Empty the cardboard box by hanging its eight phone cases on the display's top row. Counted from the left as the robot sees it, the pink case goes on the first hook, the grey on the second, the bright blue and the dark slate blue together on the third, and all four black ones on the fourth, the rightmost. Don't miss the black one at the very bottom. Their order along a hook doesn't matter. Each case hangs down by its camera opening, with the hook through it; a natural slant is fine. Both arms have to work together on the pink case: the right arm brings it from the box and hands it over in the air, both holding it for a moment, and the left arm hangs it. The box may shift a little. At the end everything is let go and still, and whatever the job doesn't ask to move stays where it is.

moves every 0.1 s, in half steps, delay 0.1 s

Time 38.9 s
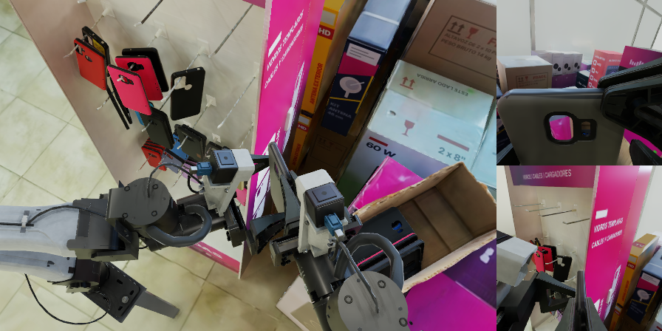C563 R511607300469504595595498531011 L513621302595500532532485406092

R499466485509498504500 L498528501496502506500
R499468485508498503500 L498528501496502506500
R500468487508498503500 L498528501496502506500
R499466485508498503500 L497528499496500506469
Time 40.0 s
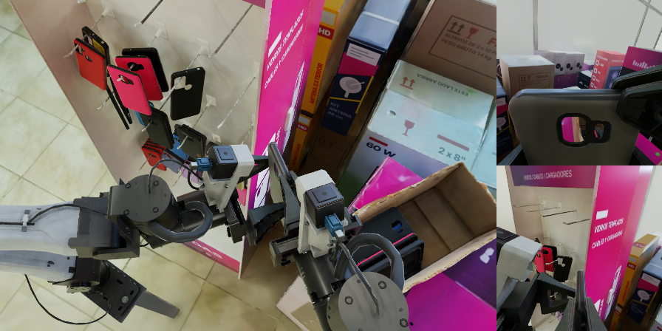C563 R510606300469504595595498531011 L513621303594501534534485407077

R500470487508498503517 L500528491498504505490
R501472488506498504509 L500524491498504505490
R501478493505500502500 L499512494
R500480496 L499506498
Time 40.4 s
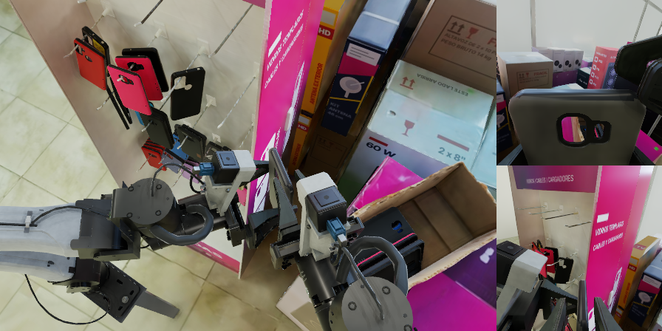C563 R510605299468502595595498532027 L513624302595502532532485407077

R502480495 L499504498
R506480481 L500504500
R512480467 L498504501
R522484446 L498504501
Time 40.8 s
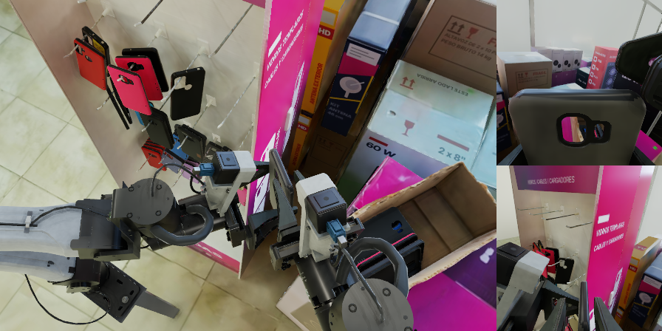C563 R510604297467501595595498533027 L513624302595502532532485406077

R528498435501504502500 L498504501
R533520454490510503519 L473500518499492503490
R537534479482518504519 L449496537502486504490
R544544498477524507509 L430486548503482501490
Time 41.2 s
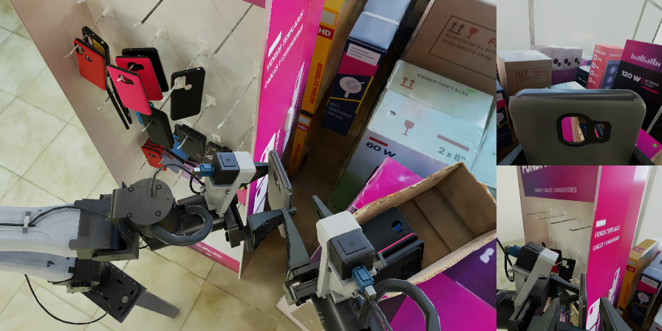C563 R514602288467501595595498533041 L511625302595504532532486407077

R535534503482522509500 L447480542504484498490
R539526503485524510500 L447486542504484500490
R545526504483526511500 L443494547504482504490
R550530506479530513500 L429490556506478504490
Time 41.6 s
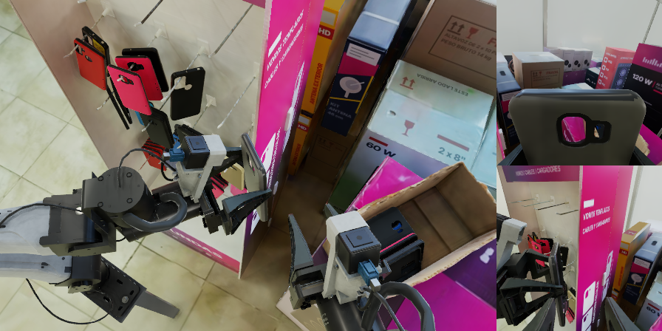C563 R517608287475511596597503525045 L502622309592504540540485410077

R541514506487524511500 L447486538507486501490
R543508505487526511500 L449490537506486504490
R548510507486528512500 L444496544505486506490
R555510511484534513500 L432490552507482505490
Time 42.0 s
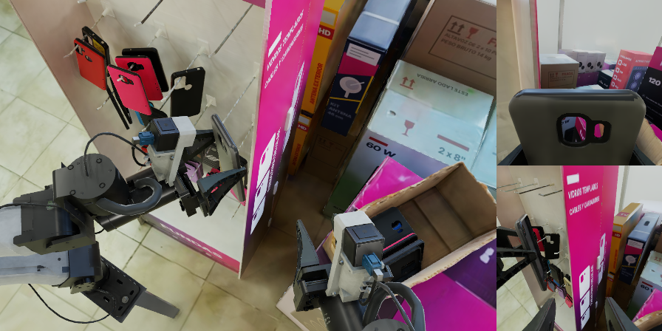C563 R521615287482522596598508516045 L492621316587505549549487414077

R544496512492528511500 L451482531507488501490
R546496511492528511500 L454482528508490503490
R550502511487530511500 L445484537509488504490
R555508512484534513500 L430474548510484502490
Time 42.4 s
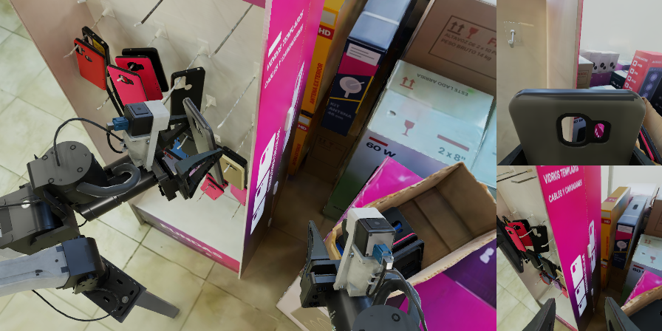C563 R526619287491530595599512505045 L483620324582505557557488419077

R544498512492528511500 L453470526509492500490
R546500511492528511500 L455470522510494502490
R551504508487532511500 L446464527510492502490
R554508509485532510500 L439456530513488498490
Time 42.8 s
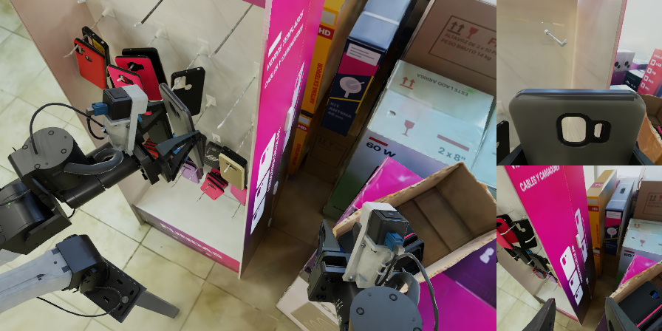C563 R531623288500540592599516494045 L473621331576507564565490424077

R555510512484534513500 L438448529514490497490
R559512511484536513500 L436446528513490500490
R553508512487534511500 L445450521514494502490
R552508510487534511500 L449450519514496502490
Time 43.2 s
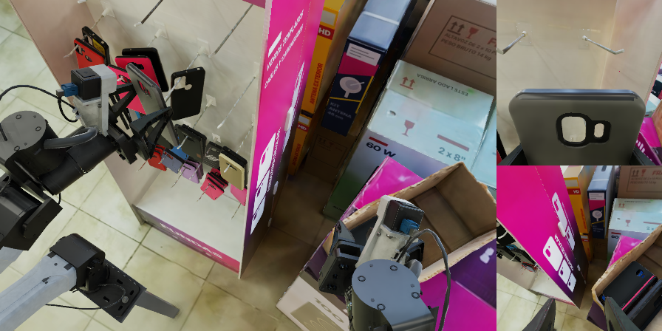C563 R537628288509552585596518478045 L461619340568507573573491433077

R555510511485536510500 L447454524513494503490
R553508512487534509500 L450454525513494503490
R551508512487534509500 L450458530512494505490
R552510510487532509500 L445456532513494504490
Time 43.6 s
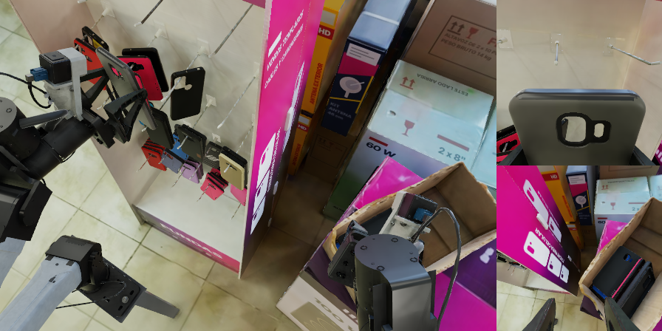C563 R543633289518563576592518464045 L451617346561506579579492439077

R552510510487534509500 L440452537514490506490
R538502510492526506500 L464458518513496504490
R537504511492524506500 L463458521514496506490
R542506508489526505500 L451454527514492506490
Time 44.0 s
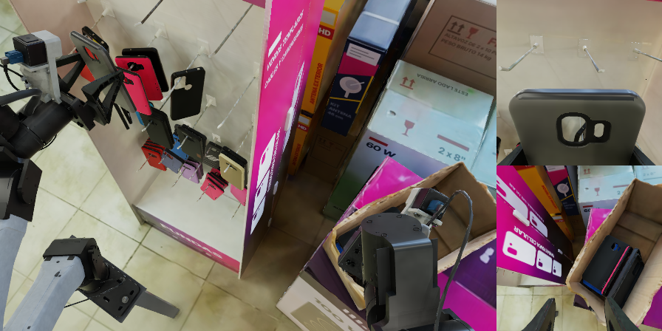C563 R548637289523571566586517452045 L442615353556505583583494445077

R549514509486530507500 L436456541513486507490
R536508509491524504500 L457460526511492508490
R541512511487528506500 L469464536511492508490
R549520509482532509500 L469462549513490509490
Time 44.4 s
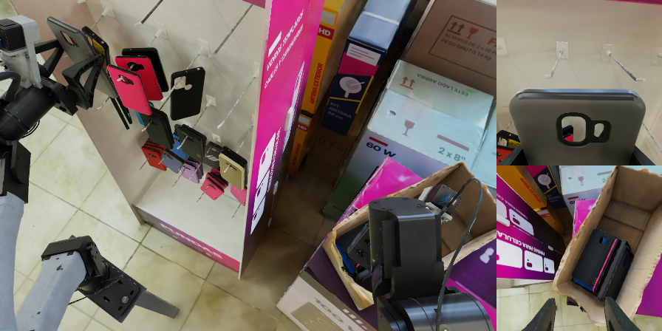C563 R553641289528578556580514441045 L433613359550504587587495450077

R544514512487528506500 L472466543513490507490
R544524512484530508500 L488478542510490506490
R547526510479532511500 L504478543510492506490
R556542514476538514500 L512480550510492506490
